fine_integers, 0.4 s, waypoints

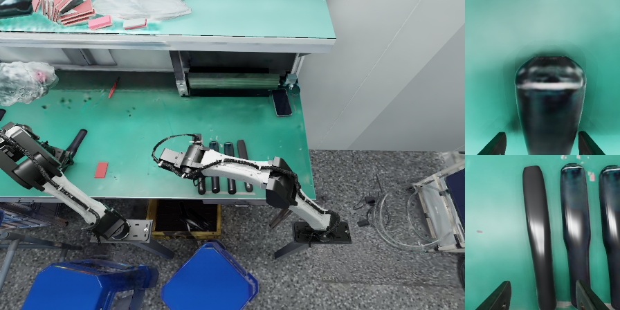R 217 91 101, 47 1 -88, 1 -100 0, 55. L 271 649 18, 16 -5 -99, 26 97 -1, 62. Camera -168 -17 951, 45 -2 -89, 0 -100 2
21689,9062,10145,-30429,-203,-7543,5526,27052,64903,1805,3877,29463,-465,6200

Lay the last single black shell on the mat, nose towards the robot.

21688,9060,10101,-30438,-207,-7541,5620,27442,65339,1420,3762,29399,-193,6188
